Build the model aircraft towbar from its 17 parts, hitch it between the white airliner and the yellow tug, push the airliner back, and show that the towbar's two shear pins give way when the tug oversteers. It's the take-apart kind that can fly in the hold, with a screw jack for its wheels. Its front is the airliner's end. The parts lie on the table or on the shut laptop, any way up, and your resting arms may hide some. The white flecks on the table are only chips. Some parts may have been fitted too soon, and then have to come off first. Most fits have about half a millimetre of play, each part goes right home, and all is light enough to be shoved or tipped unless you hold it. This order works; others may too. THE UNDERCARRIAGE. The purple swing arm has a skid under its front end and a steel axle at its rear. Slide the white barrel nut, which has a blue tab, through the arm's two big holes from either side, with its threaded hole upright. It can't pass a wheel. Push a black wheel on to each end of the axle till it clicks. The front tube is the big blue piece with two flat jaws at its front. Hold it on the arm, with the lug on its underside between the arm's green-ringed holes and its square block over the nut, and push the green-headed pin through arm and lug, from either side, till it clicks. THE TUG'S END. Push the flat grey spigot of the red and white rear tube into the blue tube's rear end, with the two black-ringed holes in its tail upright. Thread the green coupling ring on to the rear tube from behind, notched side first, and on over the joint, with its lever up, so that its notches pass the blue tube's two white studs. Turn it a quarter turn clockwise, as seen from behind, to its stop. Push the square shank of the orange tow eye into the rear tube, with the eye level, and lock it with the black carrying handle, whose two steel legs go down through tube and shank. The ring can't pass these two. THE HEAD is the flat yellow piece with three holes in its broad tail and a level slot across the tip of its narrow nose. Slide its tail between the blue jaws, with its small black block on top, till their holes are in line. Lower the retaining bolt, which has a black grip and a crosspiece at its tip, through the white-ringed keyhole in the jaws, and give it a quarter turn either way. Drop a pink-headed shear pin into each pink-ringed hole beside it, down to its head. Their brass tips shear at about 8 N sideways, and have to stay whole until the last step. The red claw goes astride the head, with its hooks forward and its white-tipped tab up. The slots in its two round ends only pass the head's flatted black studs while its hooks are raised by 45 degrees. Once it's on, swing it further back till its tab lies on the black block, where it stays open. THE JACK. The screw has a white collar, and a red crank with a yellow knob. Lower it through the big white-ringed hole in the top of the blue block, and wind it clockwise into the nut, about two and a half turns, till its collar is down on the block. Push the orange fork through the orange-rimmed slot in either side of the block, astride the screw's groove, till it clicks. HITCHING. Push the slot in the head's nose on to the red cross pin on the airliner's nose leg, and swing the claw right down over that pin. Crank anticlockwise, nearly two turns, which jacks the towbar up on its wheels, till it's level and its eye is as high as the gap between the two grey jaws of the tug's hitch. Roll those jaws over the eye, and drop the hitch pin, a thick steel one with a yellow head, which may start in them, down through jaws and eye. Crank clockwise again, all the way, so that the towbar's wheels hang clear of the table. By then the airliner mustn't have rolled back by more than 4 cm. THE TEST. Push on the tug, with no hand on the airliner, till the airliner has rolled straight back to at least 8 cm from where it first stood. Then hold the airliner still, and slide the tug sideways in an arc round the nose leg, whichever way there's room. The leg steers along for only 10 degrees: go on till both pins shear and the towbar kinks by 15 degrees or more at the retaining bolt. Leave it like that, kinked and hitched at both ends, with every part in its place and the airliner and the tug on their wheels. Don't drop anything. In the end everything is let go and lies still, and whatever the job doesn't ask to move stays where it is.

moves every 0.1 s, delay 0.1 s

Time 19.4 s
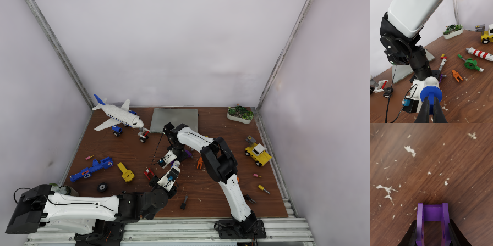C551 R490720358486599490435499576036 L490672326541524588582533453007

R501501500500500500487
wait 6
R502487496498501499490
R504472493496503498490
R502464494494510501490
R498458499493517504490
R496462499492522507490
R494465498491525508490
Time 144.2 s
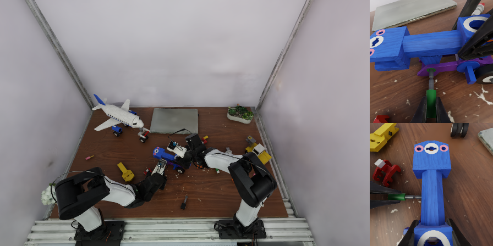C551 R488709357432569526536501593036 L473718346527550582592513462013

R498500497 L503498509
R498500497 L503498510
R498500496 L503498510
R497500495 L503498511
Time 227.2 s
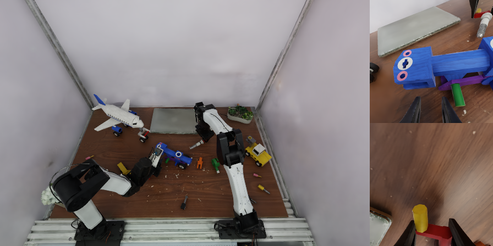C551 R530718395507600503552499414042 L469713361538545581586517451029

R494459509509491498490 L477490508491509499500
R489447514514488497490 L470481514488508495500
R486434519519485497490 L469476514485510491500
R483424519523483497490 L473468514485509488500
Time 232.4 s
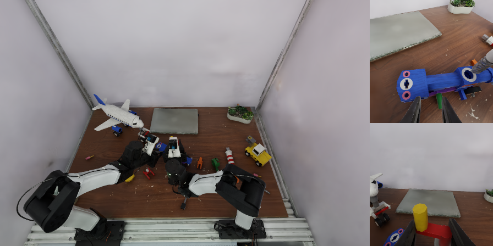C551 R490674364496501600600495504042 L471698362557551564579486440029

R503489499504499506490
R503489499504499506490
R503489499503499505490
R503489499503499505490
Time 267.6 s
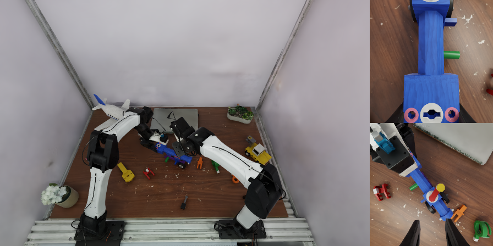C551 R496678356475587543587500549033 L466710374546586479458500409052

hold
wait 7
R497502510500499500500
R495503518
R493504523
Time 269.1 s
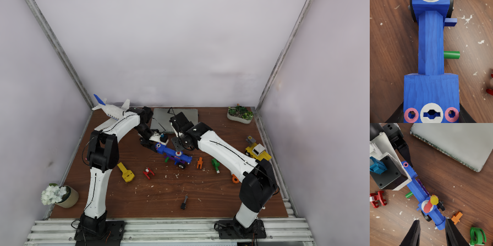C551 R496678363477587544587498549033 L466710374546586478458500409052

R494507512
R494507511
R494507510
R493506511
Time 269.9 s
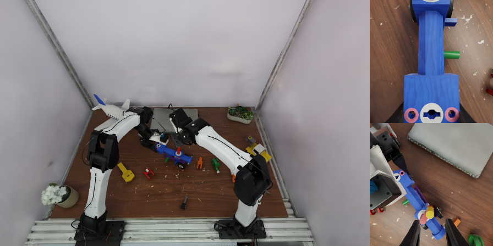C551 R495679369477587544587498549033 L466710374546586478458500409052

R495506502
R495506502
R496505502
R497502502
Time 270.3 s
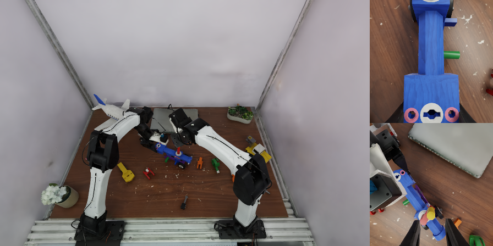C551 R494680369477587543587499550033 L466710374546586478458500409052

R498500502
R499499501
hold
hold
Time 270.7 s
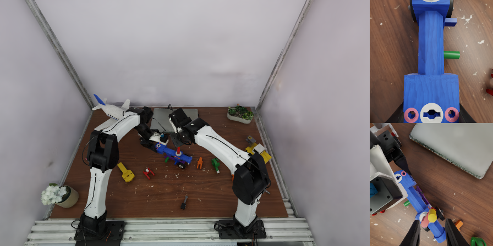C551 R493680369475587543587500550033 L466710374546586478458500409052

hold
R498506501501501500500 L500498499
R497511501 L500495499499500501490
R496515501501501501500 L499494498
R498518499 L500493499
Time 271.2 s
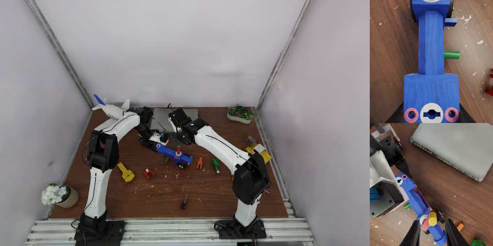C551 R493680370474586544586500550033 L466710373546586477458499409052

R500518497 L500491502
R501516497 L501490505
R502516495498501498500 L501489506
R503516494498501498500 L501489506503499499490
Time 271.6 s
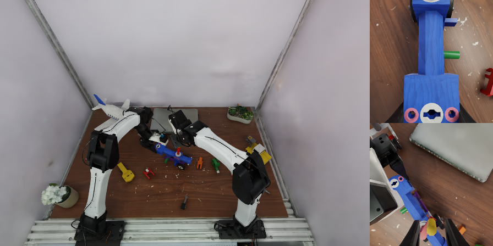C551 R492684370474586544586500550033 L466709373545586476458498410052

R503515494498501498500 L501491505
R503514493497501498500 L501493504
R503511494 L501493504
R502509495 L501493504
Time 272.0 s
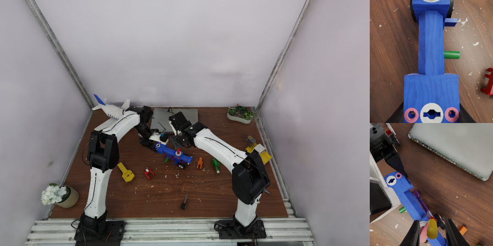C551 R493686370474586544586500550033 L466708373546586477458498409052

R502508495 L501493504
R502509495 L501493504
R502509495 L501493504
R502508495498501499479 L501493504
R501505496499500499479 L500494503
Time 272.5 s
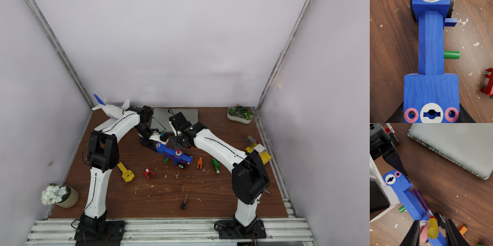C551 R493687370475587543587500550029 L466708373546586477458498409052

R500502498500500499488 L500495502
L500496501
L500496501
L500497501
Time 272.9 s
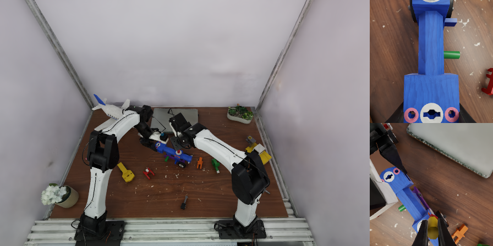C551 R493688369475587543587500549014 L466707374546586478458499409052

L500497501
L500497501
L500497501
L500497501
L500497500
R501501498 L500498500
R501501498 L500498500
L500498500
L500498500
L500498500
L500498500
L500498500
L500498500
L501498500
L501498500
hold
R508497498
R516496498
R520496493
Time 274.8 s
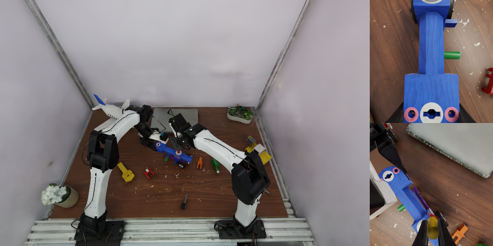C551 R493688369476587543587500550014 L466707374546586478458499409052

R521498489
R516499484 L499501502
R512500480 L497503502
R508500477 L495503504
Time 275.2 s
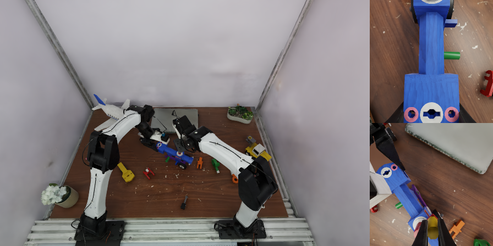C551 R497687366474585545587500549014 L468706372546586477456500410052

R505501474497500498500 L494504506
R500502473496500498500 L493505507501497502490
R496503472496500498500 L493506509501496503490
R497503475495499498500 L493507511501494503490
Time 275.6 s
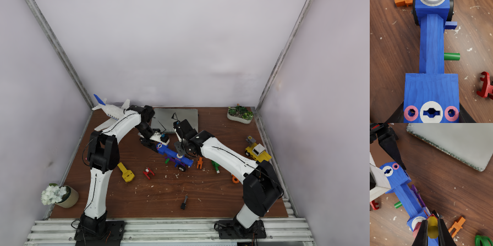C551 R498686363475584548588499548014 L468705370547585474452499412052

R492503477494499498500 L494507513501493503490
R489503478494498499500 L494507514501492503490
R486503478494497499500 L494507514501492503490
R486503479493495500500 L494507515502492503490
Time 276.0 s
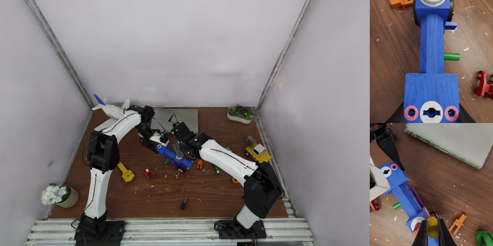C551 R497686361478584550590496544014 L468705369546584472450499413052

R484503480493494500500 L495507516502491503490
R481503482493494501500 L495507516502491503490
R479503483493494501500 L496508516502491503490
R477504484492493501500 L496509516501491503490
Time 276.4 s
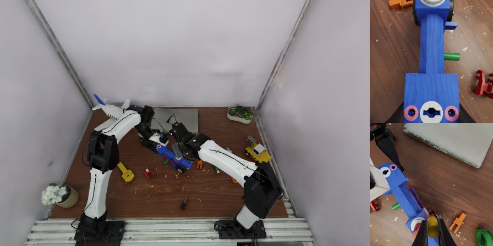C551 R496686361480584551590495543014 L467704369546584473450499414052

R476504483492493501500 L497509516501491503490
R477504482492492502500 L497509516501491503490
R479505482493492502500 L499509515502491503490
R481505481493492502500 L500509516502491503490
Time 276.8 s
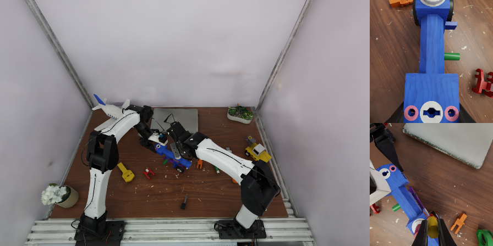C551 R495685361481584551590495543014 L466704369546584472450499413052

R481505481493492502500 L500509516502491503490
R481505481493492502500 L500509516502491503490
R481504481493492502500 L500509516502491503490
R481505482493492502500 L500509516502491503490
R481505481493492503500 L500509516502491503490
R481505481493492503520 L500509516502491503490
R481505481492492503520 L500509516502491503490
R483503486494493503511 L499509514502493503490
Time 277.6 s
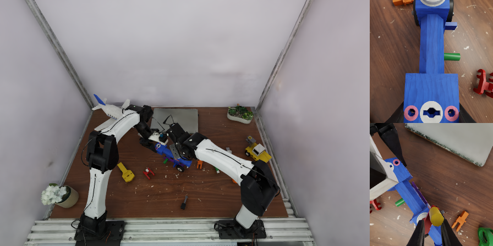C551 R491687355478587544587498549033 L467705373548585478456501410052

R494498503 L499508503500499503490
R500494512502502502500 L500507496499502503490
R501491513504503502500 L500507494499504503490
R509493511504502501500 L500514495498503502490
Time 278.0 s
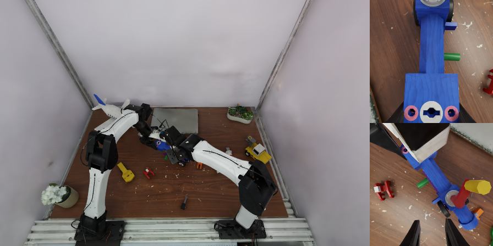C551 R489688353475589539586501551033 L466705375548586481460502408052

R515497509503501500500 L500520495498503501490
R521497506 L500520495498503501490
R525497502501500499500 L500518495498503501490
R518495498 L501514496498503500490
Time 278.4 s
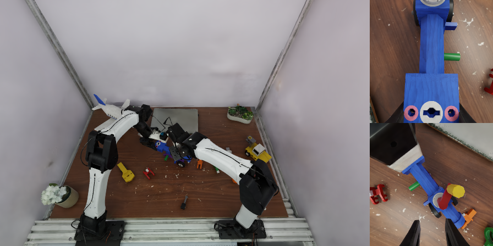C551 R494688357477588541587500549033 L466707375547586481460501408052

R511488496 L501512496498503500490
R508487493 L501512495498503500490
R507487493 L501511495498502500490
R505484495 L501509496
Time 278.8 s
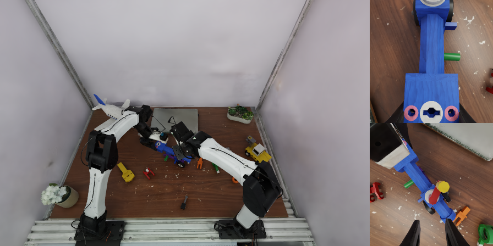C551 R497687357478589541587499549033 L466708375547586480459501409052

R502481498 L501506498
R501479500503500502500 L500505498
R501480500503500502500 L499505498
R502482499503500502500 L498504498
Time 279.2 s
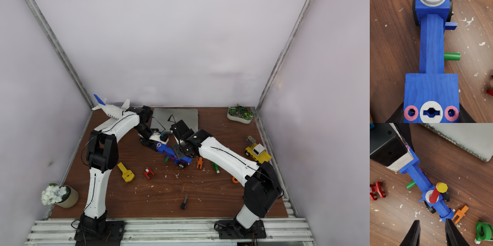C551 R497684357477588541587500550033 L466709374548586480459501409052

R502484499 L498504499
R502486499 L498503499
R502487499 L497503499
R502489499 L497503499
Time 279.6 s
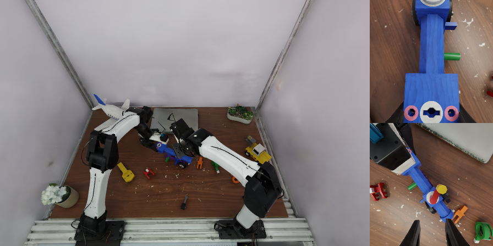C551 R496682357477588541587500550033 L467709374548585479459501409052

R503489499 L497503499
R502489499 L497503499
R502489499 L497503499
R502490499 L497503499
R502493500 L497502500
R501497500 L497502500
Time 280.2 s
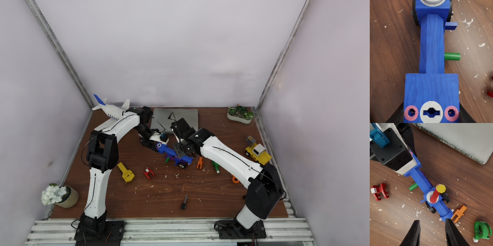C551 R497680356476587542587500550033 L467709374548585479459501409052

L497502500
L498502500
L498502500
L498502500
L498502500
L498502500
L498502500
L498501500
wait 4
